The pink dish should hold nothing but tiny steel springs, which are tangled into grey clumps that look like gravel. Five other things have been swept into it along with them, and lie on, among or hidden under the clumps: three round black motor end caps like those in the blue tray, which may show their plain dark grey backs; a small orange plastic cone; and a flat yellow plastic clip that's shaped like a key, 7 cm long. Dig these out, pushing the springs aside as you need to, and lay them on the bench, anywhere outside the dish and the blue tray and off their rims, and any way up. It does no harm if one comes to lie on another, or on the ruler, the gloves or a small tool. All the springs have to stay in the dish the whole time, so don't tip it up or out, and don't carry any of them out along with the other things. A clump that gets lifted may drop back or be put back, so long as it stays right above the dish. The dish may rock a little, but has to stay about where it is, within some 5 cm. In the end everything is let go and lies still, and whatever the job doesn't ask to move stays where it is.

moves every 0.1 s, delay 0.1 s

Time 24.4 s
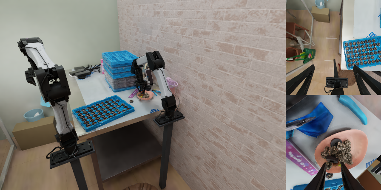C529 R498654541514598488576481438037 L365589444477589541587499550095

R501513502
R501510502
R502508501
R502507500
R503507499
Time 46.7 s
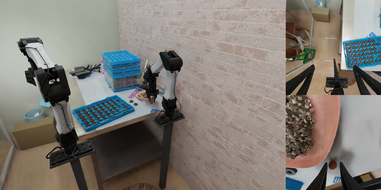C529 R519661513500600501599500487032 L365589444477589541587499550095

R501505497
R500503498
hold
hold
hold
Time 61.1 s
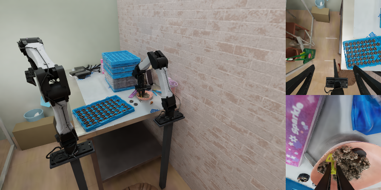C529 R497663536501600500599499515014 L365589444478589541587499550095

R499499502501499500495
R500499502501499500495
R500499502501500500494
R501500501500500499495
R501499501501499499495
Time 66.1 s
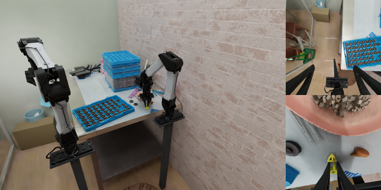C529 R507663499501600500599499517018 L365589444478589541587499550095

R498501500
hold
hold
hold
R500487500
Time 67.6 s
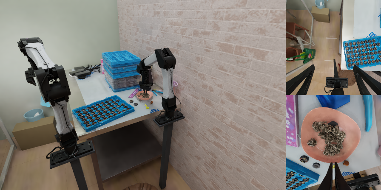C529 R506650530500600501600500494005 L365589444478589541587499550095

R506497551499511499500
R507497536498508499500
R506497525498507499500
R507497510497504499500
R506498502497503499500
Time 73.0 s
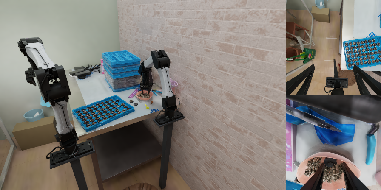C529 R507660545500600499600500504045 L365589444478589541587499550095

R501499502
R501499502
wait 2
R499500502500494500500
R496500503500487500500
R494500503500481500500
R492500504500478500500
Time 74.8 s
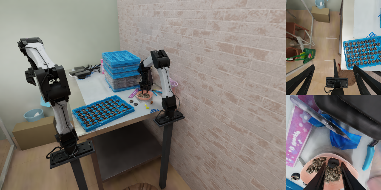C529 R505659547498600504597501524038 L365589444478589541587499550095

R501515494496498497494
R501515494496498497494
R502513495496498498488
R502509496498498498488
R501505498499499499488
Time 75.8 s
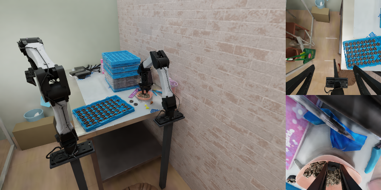C529 R505661546499600501597500526030 L365589444478589541587499550095

R502456494
R501452490
R500453485
R501462486
R501472491
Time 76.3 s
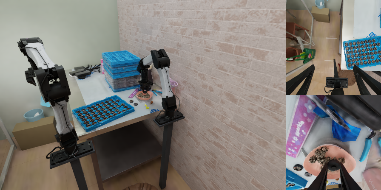C529 R505653543501600499596499528030 L365589444478589541587499550095

R502482495
R502486497
R501486498501503501500
R501486499502503501500
R501486500502502501500
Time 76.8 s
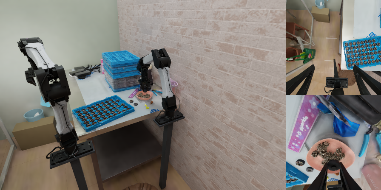C529 R505650541501600498596499528030 L365589444478589541587499550095

R500488501502502501500
R499492502
R499497503
R499499503
hold
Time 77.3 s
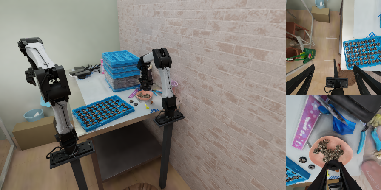C529 R505647541501600499596499526030 L365589444478589541587499550095

hold
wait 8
R495502485
R490503470
R484503448
R480500436
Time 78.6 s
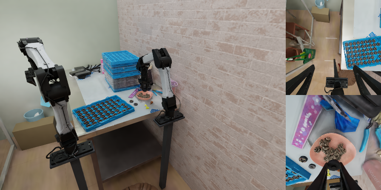C529 R504648536502600498596499527030 L365589444478589541587499550095

R478498434503501502500
R478499435503503502500
R480509438502504502500
R481518440501505502500
R488534460501506501500
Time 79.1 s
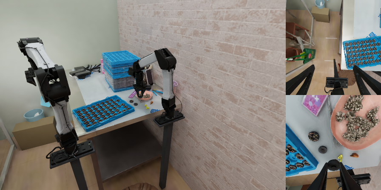C529 R495648511502600499595499532030 L365589444478589541587499550095

R492544479501506502500
R495539496502506503500
R495533501501504503500
R496520502501503502500
R497512501
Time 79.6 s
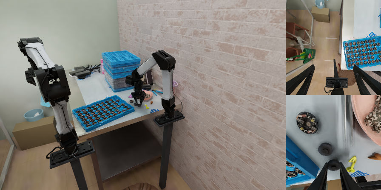C529 R492660501502600500596498528030 L365589444478589541587499550095

R500508499500501501514
R502508498499501500514
R504508497499501499510
R505508496
R504507496
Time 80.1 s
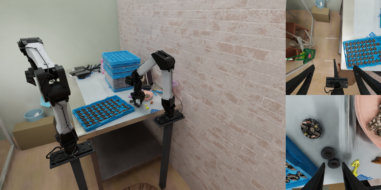C529 R491661502499600502596500527043 L365589444478589541587499550095

R503505497
R501502499
hold
hold
hold
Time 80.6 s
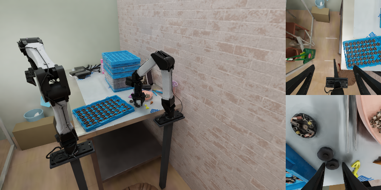C529 R492663501501600501596499526043 L365589444478589541587499550095

hold
R500488499
R500476500
R500457502
R499440507
R502430514
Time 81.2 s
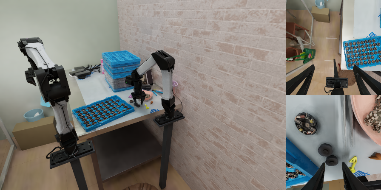C529 R492658501502600500596498526043 L365589444478589541587499550095

R509430517
R515437518498498498500
R517442516498497497500
R516454511497496497500
R514465507497496496500
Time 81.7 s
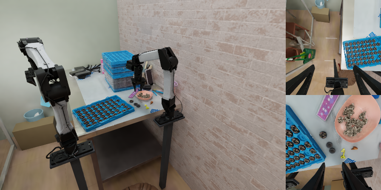C529 R491633511497600504597502524043 L365589444478589541587499550095

R512481500496496496500
R509491497496496496500
R507495496497497497500
R504495499
R502494501
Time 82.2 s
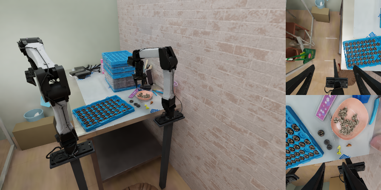C529 R494628512501600500597499525043 L365589444478589541587499550095

R501493502
R500495501
R500497500
hold
hold
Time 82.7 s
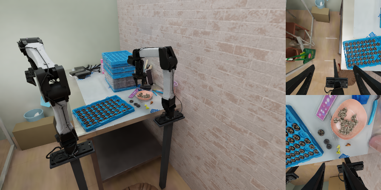C529 R495626512501600500596499527043 L365589444478589541587499550095

hold
hold
hold
hold
hold
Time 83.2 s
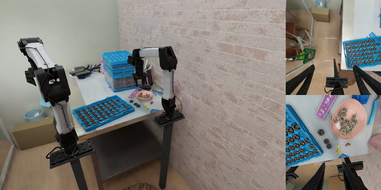C529 R495626512501600500596499527043 L365589444478589541587499550095

hold
hold
hold
hold
hold
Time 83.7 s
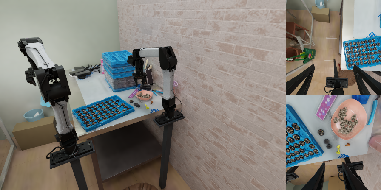C529 R495626512501600500596499527043 L365589444478589541587499550095

hold
hold
hold
hold
hold
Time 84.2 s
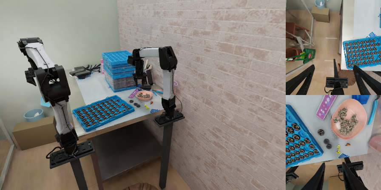C529 R495626512501600500596499527043 L365589444478589541587499550095

done
